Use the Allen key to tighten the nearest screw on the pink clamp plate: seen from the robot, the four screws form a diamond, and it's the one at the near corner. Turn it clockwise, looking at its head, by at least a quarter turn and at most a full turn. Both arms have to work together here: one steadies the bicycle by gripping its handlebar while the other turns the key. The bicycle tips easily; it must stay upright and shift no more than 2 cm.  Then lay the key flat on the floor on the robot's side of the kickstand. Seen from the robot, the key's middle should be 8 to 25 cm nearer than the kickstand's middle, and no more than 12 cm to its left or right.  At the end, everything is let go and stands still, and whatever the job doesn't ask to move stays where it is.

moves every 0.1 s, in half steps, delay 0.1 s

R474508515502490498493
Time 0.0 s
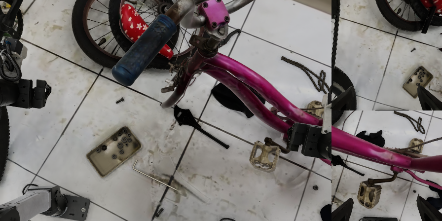C571 R586666296504588547599502487092 L415665324510587548599499483092

R448516528505478495494
R437520536507472495500
R432518528509474494493
R429514525511474494493
R429514521511474494500
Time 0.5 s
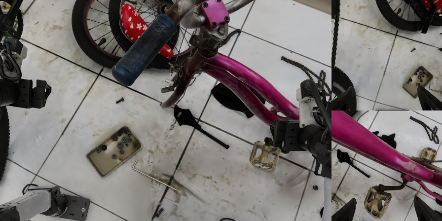C571 R575670302497587549600501505081 L415665324510587548599499483092

R428516515511476494493
R425518511511476494493
R423516510511476496500
R424516506511476496493
R423516502511476496493
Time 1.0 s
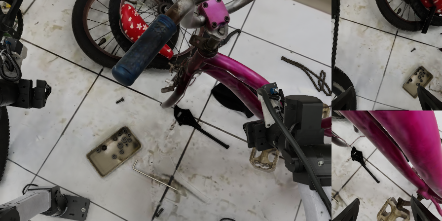C571 R558675306488584553596497527072 L415665324510587548599499483092

R420516498512476498500
R449508497510486498500
R450508491508488499493
R441510490510484500493
R425514487513478502500
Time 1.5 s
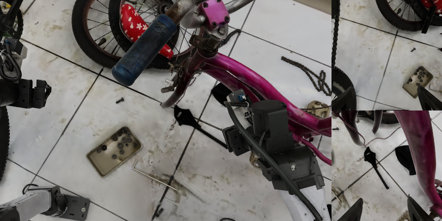C571 R543679305480582554590494543062 L415665324510587548599499483092

R451508488510486500500
R450508483508486501493
R442508480513484502493
R426514473513478502500
R454510480508486501500
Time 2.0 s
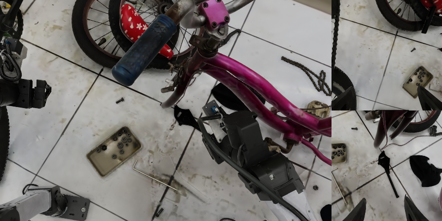C571 R528683302470579554582492557054 L415665324510587548599499483092

R455508478509488503493
R447508475511486504493
R432514463511478504500
R455510474507486503500
R456512471507488505493
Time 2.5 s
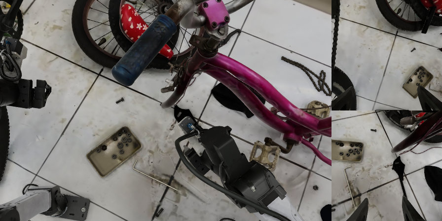C571 R516687295461576552572490569047 L415665324510587548599499483092

R448512469511484506493
R437518456509480506500
R460512469507488503500
R462512468507488505494
R453514466509486506494
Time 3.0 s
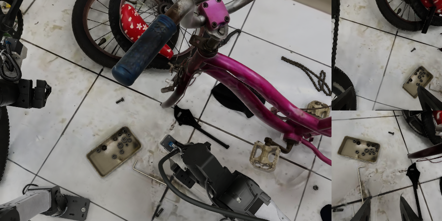C571 R505692288452573549562489578039 L415665324510587548599499483092

R443522453509480506500
R461516466505488505500
R464520468505490505494
R455526465505488507494
R447538455505482507500
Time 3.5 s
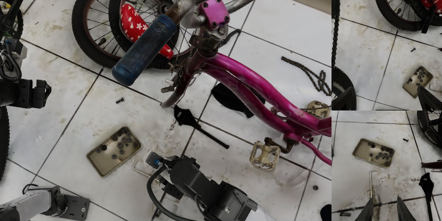C571 R495696280443569545551487585031 L415665324510587548599499483092

R466532469502488502500
R466544480502492500500
R457550487503492504500
R452568484502490502500
R464580500500494498500
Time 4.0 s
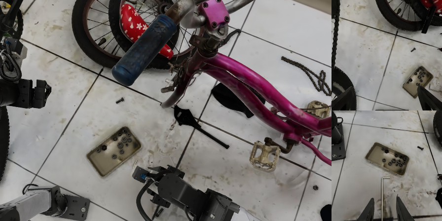C571 R485703274435565540543487589030 L415665324510587548599499483092

R470580515
R478576522
R487558517
R495548517
R497540517
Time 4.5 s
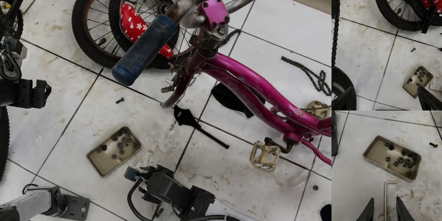C571 R479718277435565540541486590030 L415665324510587548599499483092

R499542514
R500540510
R499532508
R499526508
R501524508
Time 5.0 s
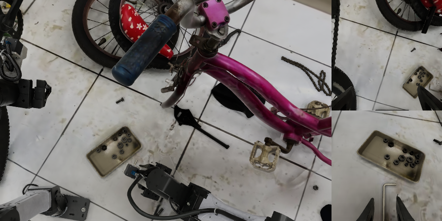C571 R478724279435565540541486590030 L415665324510587548599499483092

R501522508
R501522508
R499522508
R501516506
R503510504
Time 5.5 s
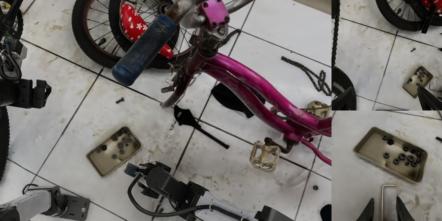C571 R477728280436565540541486590030 L415665324510587548599499483092

R500504502
R501504504
R501504504
R501504504
R501504504
R501504504
R502504502
hold
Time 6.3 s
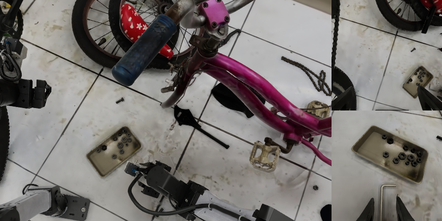C571 R478729281435565539541486590030 L415665324510587548599499483092

hold
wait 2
R498512498
R493522497
R495528495
R497526492
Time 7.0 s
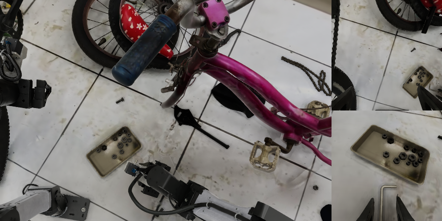C571 R477731281435565539541486590030 L415665324510587548599499483092

R495520493
R495514495
R497516494
R497514492
R499516492
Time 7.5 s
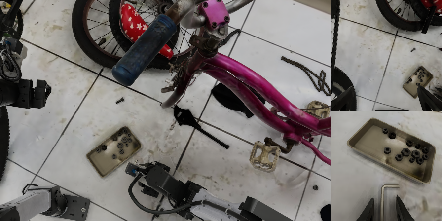C571 R477734281435565539541486590030 L415665324510587548599499483092

R499512492
R497506492
R495500493
R495500493
R495500493
R495500493
R495500493
R495500493
R495500495
R497500494
R497498494
R495498495
R497498494
R495504495500500500491
R493508493500500500491
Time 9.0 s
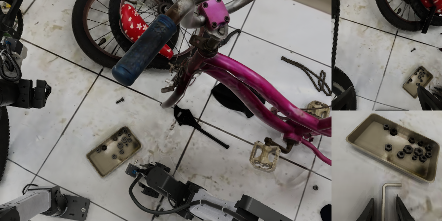C571 R477736281435565539541486590028 L415665324510587548599499483092

R495508493500500500492
R497508492
R499508494
R501506494
R501506494
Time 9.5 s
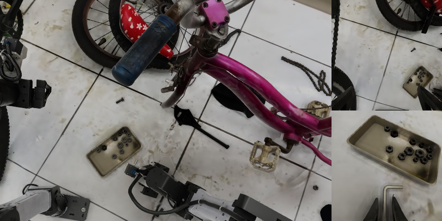C571 R476736281434564539540486590018 L415665324510587548599499483092

R501506494
R501506492500500498482
R501506494500500498482
R501506494
R501506494
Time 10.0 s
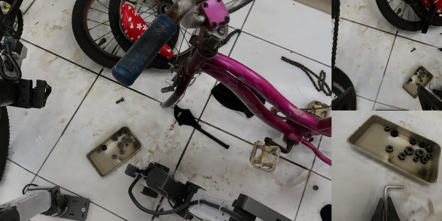C571 R476737281434564539540486590005 L415665324510587548599499483092

R501506494
R501480494
R503456495
R502410498
R489368504
R474328513506500513496
R464352517511502518496
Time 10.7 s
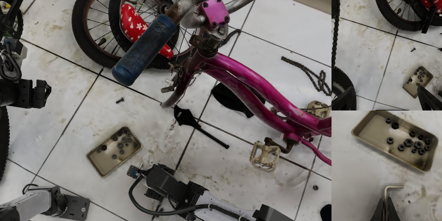C571 R481730278441572536539487591005 L415665324510587548599499483092

R470354514509502519496
R483412507506502511496
R483434507506502513496
R483452509506502513496
R483458507506502511496
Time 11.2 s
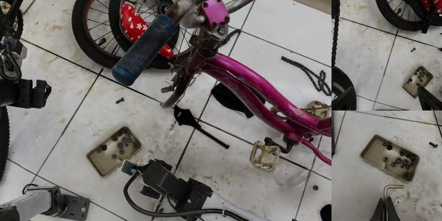C571 R478716279438569537539487591005 L415665324510587548599499483092

R485458507506502511496
R485460507506502509496
R485460507506502509496
R485460507506502509496
R485460507506502509496
R485460507506502509496
R487462506506502509496
R493470505503502508496
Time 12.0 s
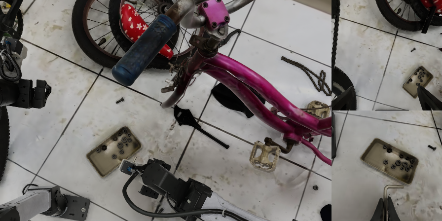C571 R477714280437568538540486591005 L415665324510587548599499483092

R496480503
R498486502
R498486502
R498486502
R498486502
R498486502
R498486502
R498488502
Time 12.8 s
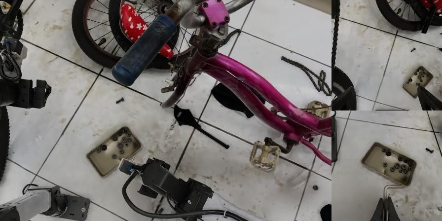C571 R477712280436566539540486591005 L415665324510587548599499483092

R498494502
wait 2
R502504500
R502504500
R502504500
R502504500
R502504500
R502504500
R502504500
R504490511494508509496 L514486524513506496500
R509476525489516518496 L529472548525514493500
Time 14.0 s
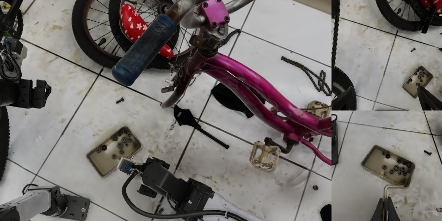C571 R476710280435565539541487590005 L415664325510587549599499483092

R506472523489514520496 L530476543523514492500
R509464529486518525496 L542474541525520490500
R508460531483520529496 L551466548528524489500
R507466525485516527496 L545472535523522490500
R507460527483516531496 L550466532525524490500
